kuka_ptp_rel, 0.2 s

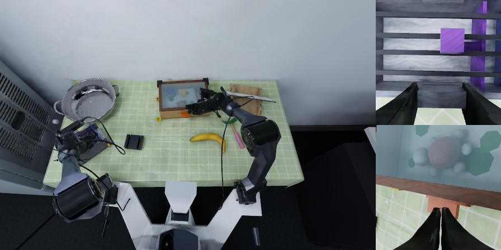R joints 20 104 -65 47 34 -23, 372 -62 101, 27 54 -79, 20 -84 -50, 0. L joints 34 62 -29 0 42 -9, 171 415 106, 25 22 -94, 67 -74 0, 40. Camera -142 -29 938, 46 -2 -89, 0 -100 2

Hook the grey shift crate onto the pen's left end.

R: PTP_REL {A1 0.17, A2 -0.41, A3 -0.60, A4 -1.12, A5 0.36, A6 2.77}
R: GRIP(36.0)
L: GRIP(19.5)
